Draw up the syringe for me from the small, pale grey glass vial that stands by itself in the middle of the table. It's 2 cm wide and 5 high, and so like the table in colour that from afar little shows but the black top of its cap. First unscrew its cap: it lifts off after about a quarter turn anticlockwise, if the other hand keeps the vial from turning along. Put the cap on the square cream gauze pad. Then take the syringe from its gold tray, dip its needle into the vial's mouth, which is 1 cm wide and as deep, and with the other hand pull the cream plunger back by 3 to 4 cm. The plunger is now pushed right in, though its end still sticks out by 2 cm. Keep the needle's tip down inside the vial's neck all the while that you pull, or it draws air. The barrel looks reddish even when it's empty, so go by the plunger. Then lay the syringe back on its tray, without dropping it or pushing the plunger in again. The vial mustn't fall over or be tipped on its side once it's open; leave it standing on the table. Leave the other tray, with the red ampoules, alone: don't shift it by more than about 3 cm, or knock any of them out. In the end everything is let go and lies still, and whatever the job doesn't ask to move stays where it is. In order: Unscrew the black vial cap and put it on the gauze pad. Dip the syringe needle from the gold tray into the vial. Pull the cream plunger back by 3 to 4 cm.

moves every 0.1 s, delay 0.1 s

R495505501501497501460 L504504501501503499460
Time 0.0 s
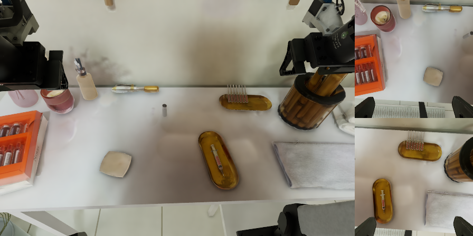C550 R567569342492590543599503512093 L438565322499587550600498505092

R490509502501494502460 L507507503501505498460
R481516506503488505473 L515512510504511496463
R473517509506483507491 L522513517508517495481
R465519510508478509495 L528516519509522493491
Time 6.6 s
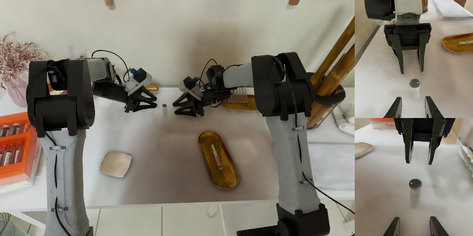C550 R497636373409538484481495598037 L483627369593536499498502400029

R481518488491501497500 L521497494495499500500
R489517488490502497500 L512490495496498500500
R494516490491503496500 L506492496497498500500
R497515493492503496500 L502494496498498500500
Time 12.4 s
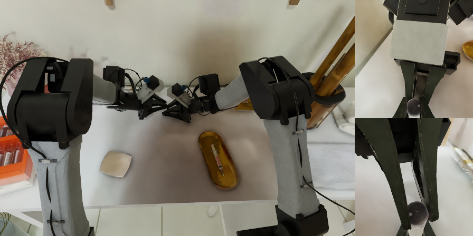C550 R487639373406535502498491600016 L491629370591535523521510403015

R501496499492521498490 L499496501490479498490
R501496500493521498490 L499496502491479498490
R502496501494521498490 L499496503493480497490
R501496502495520498490 L499495503494480497490
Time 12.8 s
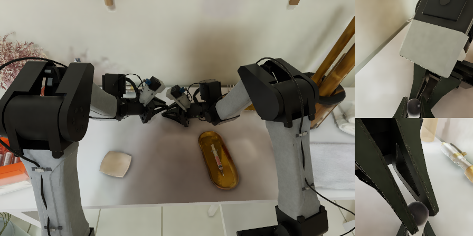C550 R486639372408536516515494599016 L492629369585535539540506408015

R502495502496520499490 L499495503495479497490
R502495502497521499490 L500494504496479498490
R502495502497521499490 L500494504496480498490
R502495502497521499490 L500494504497480498490
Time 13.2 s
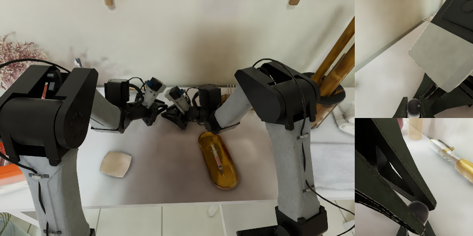C550 R486640373412536530531496595016 L492629370576536555557504418015

R502494502498521500490 L500495503498481498490
R502494501498517500490 L500495502498484498490
R502494501498514500490 L500494501498488498490
R503497500498509499490 L501491501499493497490
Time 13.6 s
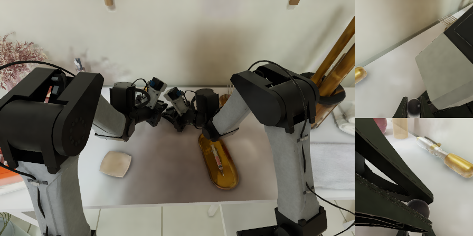C550 R485640373418537543545498589016 L492629370565537567571503430015

R504500499498507499490 L502490500500497497490
R505502498498506499490 L503490500
R505502498498505498490 L504491499499499498490
R505502498498505498490 L504492498
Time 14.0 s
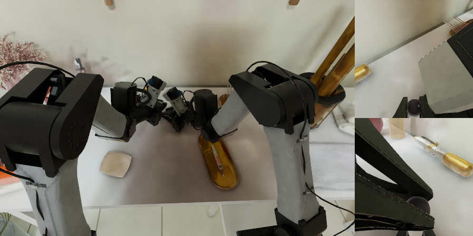C550 R485640374419537545548498588016 L492627371562537569574502433015

R505502497499505498490 L503494499
R505502497499504499490 L501496500
R505502497498504499490 L498496501
R505502497498504499490 L498496501
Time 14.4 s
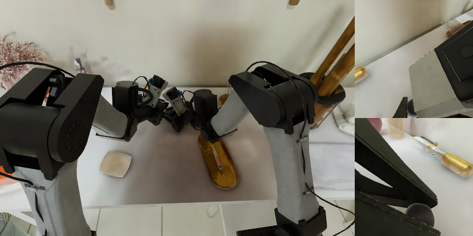C550 R485640374419538546549498587016 L494627370563537569573501432015

R505502497498504499490 L498496501
R504502498 L498497501
R502502498 L498498501
R501502499 L498499501
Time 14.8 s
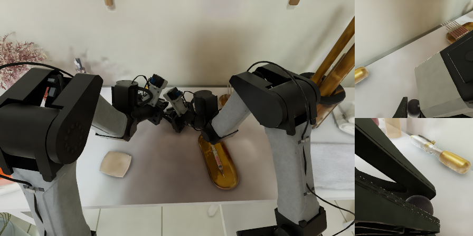C550 R486640374421538548551499586016 L494626370563536569574500432015

R501502499 L498500501
hold
hold
hold
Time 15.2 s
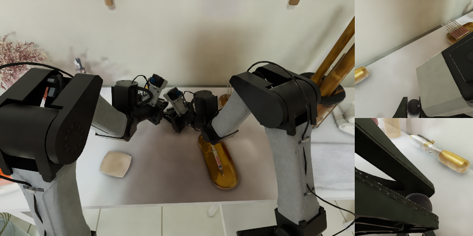C550 R486640374421539548552499585016 L494626370563537569574500433015

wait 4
L496497499
L492495497500499501490
R500501499500499499538 L487491487
R500501499500499499538 L481488480
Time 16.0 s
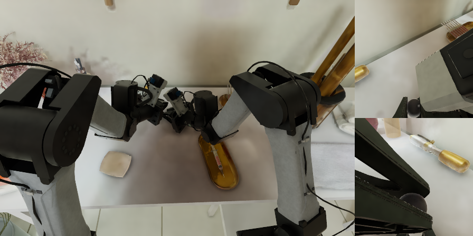C550 R486640373422539548552499585022 L493625369562537569575500433015

R503499500500500499527 L476491473500501501490
R505497500 L477495468500503501490
R507497500500500498500 L482499469500504501490
R509495497499499496500 L483500468500505501490
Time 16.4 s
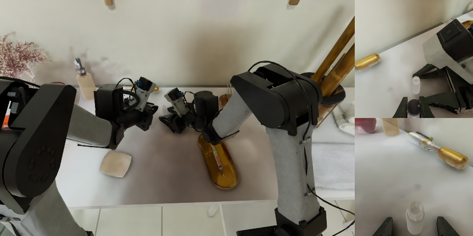C550 R487641373422540549553500585053 L484622360560538571577499436015

R512494495498499495500 L482501466500505501490
R515492494498499494500 L480501464501505502490
R512492498500500496500 L488500474502505501490
R511488499500500496500 L488500474501505501490
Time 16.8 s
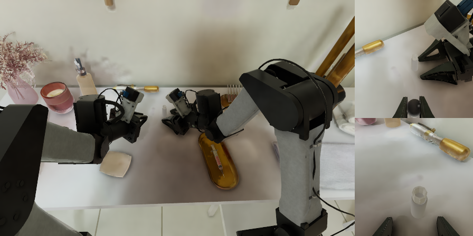C550 R490641370425548546553501585053 L477622349559540570577499436015

R511484500500500495500 L485501470500505501490
R513480499499500494500 L480501464501505501490
R509480503502499497500 L489498475503506501490
R504467508504499496500 L490500474502506501490
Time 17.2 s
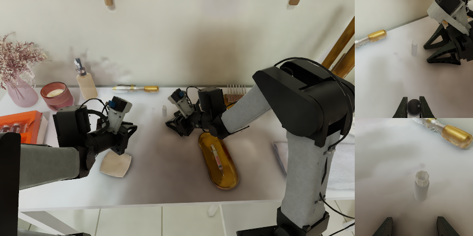C550 R494641366429557542553504585053 L470622340559541569577498436015

R499455511504499495500 L487503470501506501490
R496444515506499496500 L484504467502506501490
R491431521508502497500 L488509471502507501490
R491424522506505497500 L491516474502507501490
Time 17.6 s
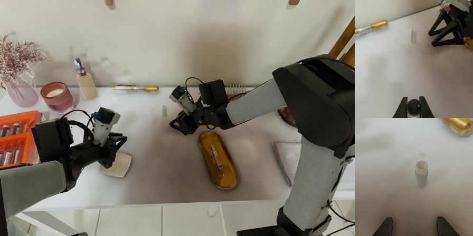C550 R498637363436568536554507584053 L463624330558544568577497436015

R490425520506506498500 L494519477501507501490
R492427517504509498500 L495522479501507500490
R496432512500513498500 L495525480500507500490
R505445501498515497500 L498524484500506499490
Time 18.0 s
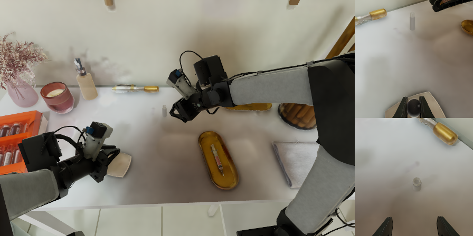C550 R499625363446577534560507580053 L459630323559545567576497435015

R512455494497517497500 L501520489502506500490
R518469487496517496500 L504513494503505499490
R517478486496516496500 L504508496502504499490
R512480491498513498500 L504505497501504498490
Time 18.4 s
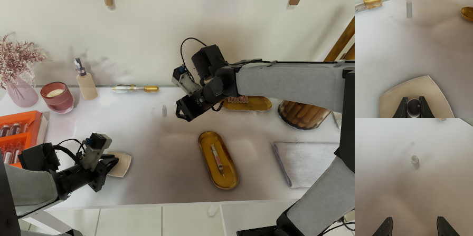C550 R505620355460587530573510568053 L457636320560546566575498434015

R514483487497513498477 L505501498502504498490
R518486482495514497477 L506498499503504498490
R521486477493515496488 L505498499502504498490
R522486477493516495500 L505499499502503498490
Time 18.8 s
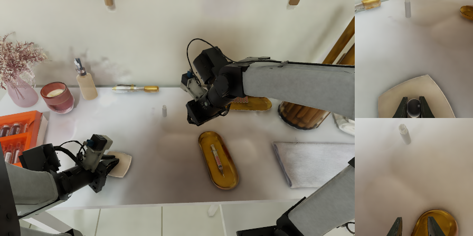C550 R513620347472593524582510556031 L458637320560546565574499433015

R513486487497513498500 L505499499502503498490
R513488488498513498500 L505499499501503498490
R516491483496513497500 L505499498500503498490
R520499480494515496500 L504499498500503498490
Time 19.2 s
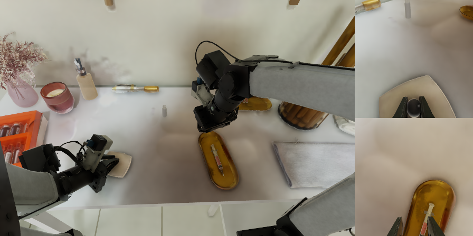C550 R521621338484597516590508543031 L458637320560546566574500433015

R519504483495515497500 L503499499501502498490
R511502492498511499500 L502498501
R508505495499509499500
R505506498500507500500
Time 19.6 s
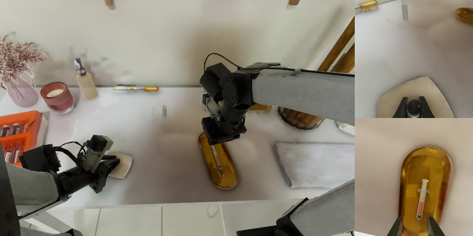C550 R527625330493600507595505531031 L459636320562544565573499431015

R505508497500506499500
R503506501500506500500
R501505504501505501500
R499502506502504501500
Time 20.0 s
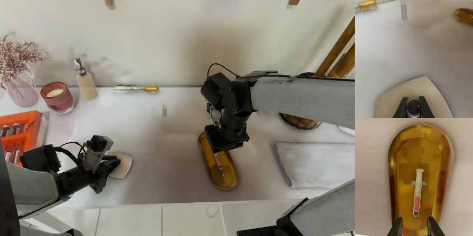C550 R530630326497600502597503526031 L459636319563544564572498431015

R499502506502503501500
R499502507502503501500
R499503506502503501500
R499503507502503501500
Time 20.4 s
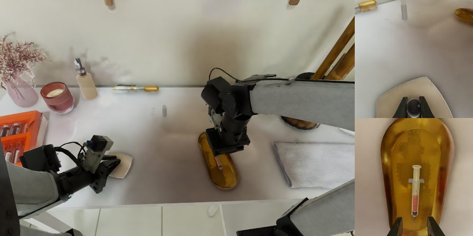C550 R532632324498600500597502523031 L459636319563544564572498431015

R496498508503502502500
R493494510505501503500
R493493511505500503500
R494493510505500503500
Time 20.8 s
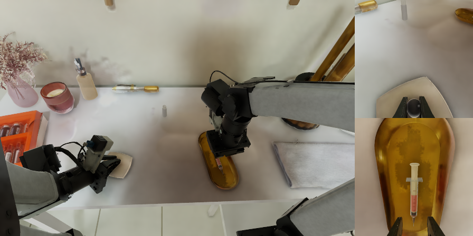C550 R532633323499600500598501522031 L459636319563544564572498431015

R494493510505500503500
R494493511505500503500
R493492511505500504500
R493492511505500504500
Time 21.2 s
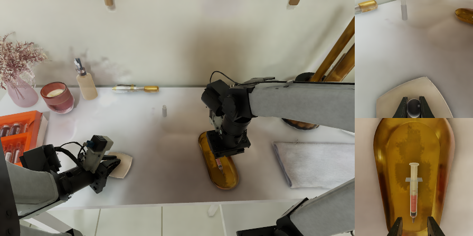C550 R532633324499600500598501522031 L459636319563544564572498431015

R495492509504500503500
R495492507503500502500
R495493507503500502500
R496494506502500502500
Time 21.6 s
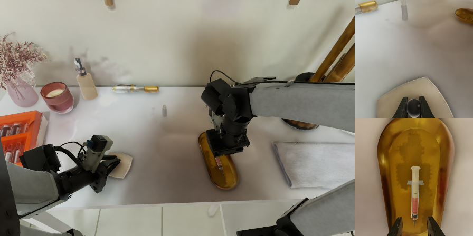C550 R531633325498600502598502522031 L459636320563544565572498431015

R497495505
R498497503
R498498501
hold
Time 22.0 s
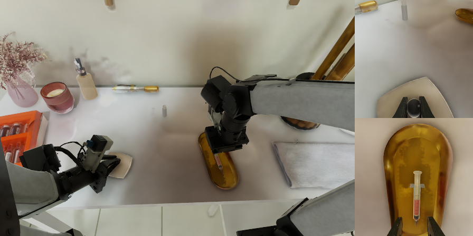C550 R531631326496600504598503522031 L459636320563544565572498431015

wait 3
L500501500500500500525
L500501500500500500525
L500500499500500500519
L500500499
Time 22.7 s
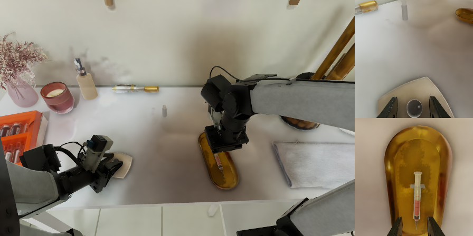C550 R530631326496600504598503522031 L459636320563544565572498431039

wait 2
R501503499 L496492503502500502500
R501506499 L493483507505500503500
R502513499 L490475505506501504500
R503519499 L489471499505501503500
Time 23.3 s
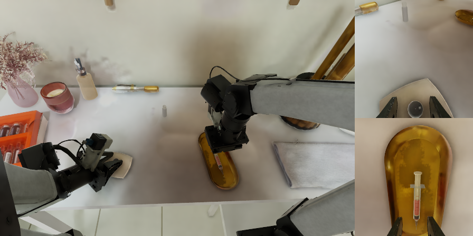C550 R530631327496600505598503522031 L458634320562544564572498431039

R506527495 L493464497506502503500
R508532492496501498500 L497455500508503504500
R509530491495501497500 L502453504508503503500
R508524491495500497500 L505457506507503502500
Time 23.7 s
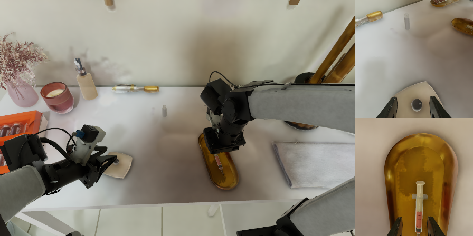C550 R529635328494600507598504522031 L456624319562545565572500431039

R507520492496500498500 L507466505505502501500
R507517493496500498500 L507475503503502499500
R507517492496500498500 L507479502
R507516492496500498500 L506482502
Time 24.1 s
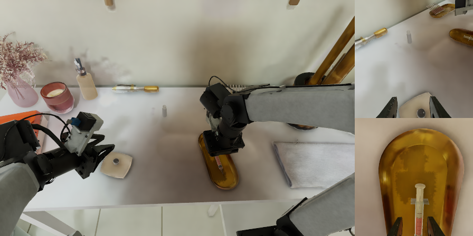C550 R530638328494600507598504521031 L457614321562543566571506430039

R507516492496500498500 L506483503
R507515492496500498500 L503488502
R507514492496500498500 L502496500498499499500
R507514492496500498500 L501501498497499498500
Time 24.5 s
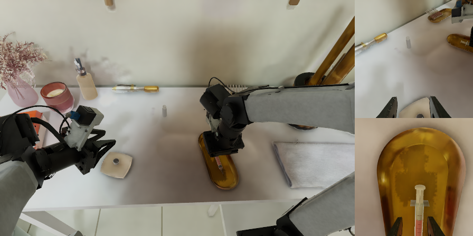C550 R530639328494600507598504521031 L458610321563542566570506429039

R507513492496500498500 L501504498497499498500
R505510493497500498500 L501506497497499498500
R503505497 L501508496496498497500
R501502499 L501508496496498498500
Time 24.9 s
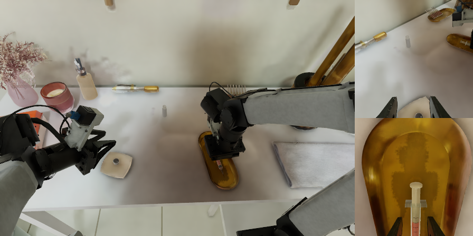C550 R531641326496600504598503521031 L458610321563542565571504429039

L501508496496499498500
L501508496497499498500
L502507496497499498500
L502507496497500498500
L502507496497500498500
L502507496497500498500
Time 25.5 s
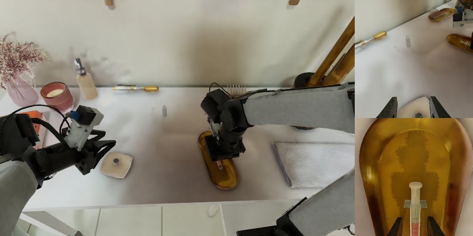C550 R531642326496600504598503521031 L458611321563542565571503430039

L502506497
L502504498
L501502499
hold
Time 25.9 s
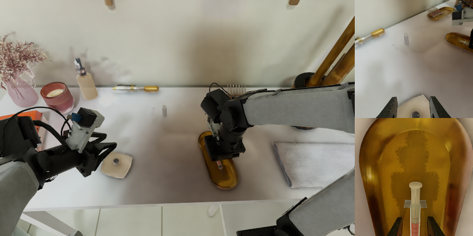C550 R531642326496600504598503521031 L459612320563543564571501430039

hold
hold
R500500500500500500469
R500500500500500500469
R500500500500500500491
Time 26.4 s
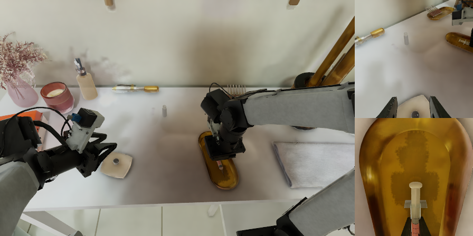C550 R531642326496600504598503521009 L459612320563543564571501430039

R500500500500500500492
R500500500500500500492
R497491506502500501492 L503500508500501498500
R494481511504500503492 L506500516499501495500
R493474512506499504492 L511498527500503492500
R492467513508498505492 L514494534501503490500
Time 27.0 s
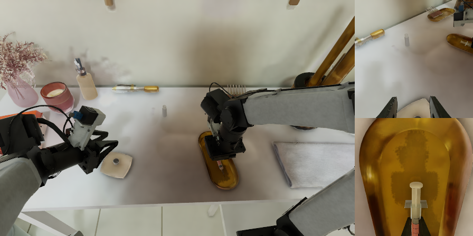C550 R531642326496600503598503521009 L459613322564542564571500429039

R492464512509498505492 L516491537501503489500
R493465510510497506492 L516487539500503488500
R493468508511496506492 L515484542501504487500
R494469505511495507492 L515482545502504487500
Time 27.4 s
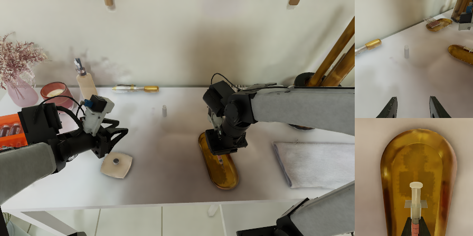C550 R530634328493599510597505523009 L465614335571534562567495426039

R496477502508495505492 L511485532500503490500
R495476503509495506492 L512486531500503490500
R494474504511494507492 L513483537503503491500
R492468506514493508492 L516483544503504490500
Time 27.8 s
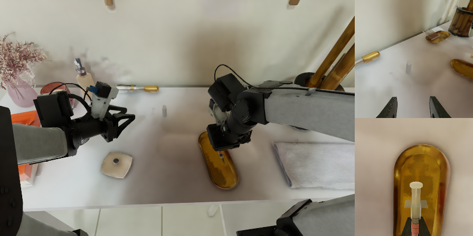C550 R529628329487597518596508528009 L469611346576525560563490423039

R494474505511494506492 L511487530501503492500
R490475508512493508492 L513488529501503492500
R485473513515492510492 L518488533503503492500
R477476518518489512492 L518490531502503493500
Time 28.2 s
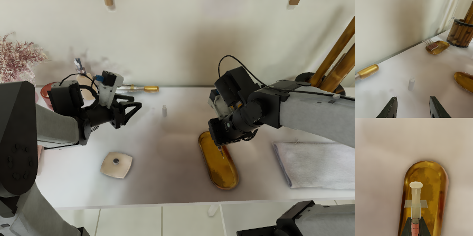C550 R526621333478593530593511535009 L473610356580517557559487421039

R472482520518488511492 L514494521500501494500
R470488520517487510492 L506489513501500497500
R470490521516488510492 L503484511504499499500
R469492520515487509492 L500484510505499500500
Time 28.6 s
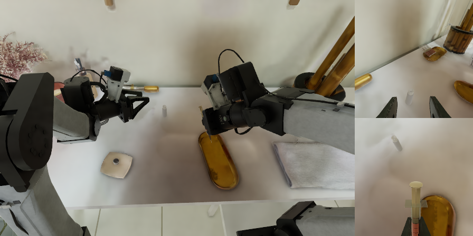C550 R517614343462579548588514546009 L477610360583513555556483419039

R470494517514487509492 L500486509505499501500
R471493519515488509492 L500486509505499501500
R472492521516488509492 L500486509505499501500
R472493522516488509492 L500486509505499501500
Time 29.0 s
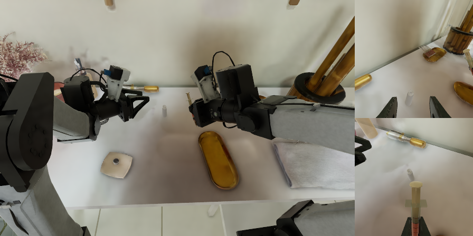C550 R507610354447561559580513558009 L478609360583512555556482419039

R470494521516488509492 L500486509505499501500
R471493522516488509492 L500489507505499501500
R471493522516488509492 L499493504503499501500
R481496513510491506492 L499495503
